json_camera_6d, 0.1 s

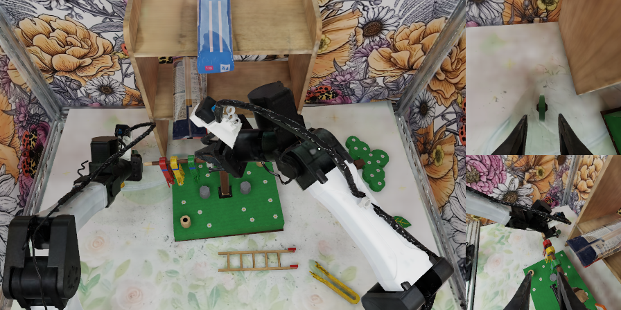R -56 -14 681, -83 2 56, 32 -80 50, 30. L -287 13 1004, 7 -25 97, 100 8 -5, 35. Camera 926, 1 -53 -85
{"right": {"position": [-0.056, -0.014, 0.681], "rotation": [-0.464, -0.595, -0.656, 0.319, -0.803, 0.503], "gripper": 0.030}, "left": {"position": [-0.287, 0.013, 1.004], "rotation": [0.063, -0.965, -0.256, 0.996, 0.078, -0.051], "gripper": 0.035}}

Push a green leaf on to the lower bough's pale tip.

{"right": {"position": [-0.056, -0.014, 0.681], "rotation": [-0.464, -0.595, -0.656, 0.319, -0.803, 0.504], "gripper": 0.030}, "left": {"position": [-0.285, 0.001, 1.008], "rotation": [0.065, -0.953, -0.296, 0.996, 0.082, -0.044], "gripper": 0.036}}
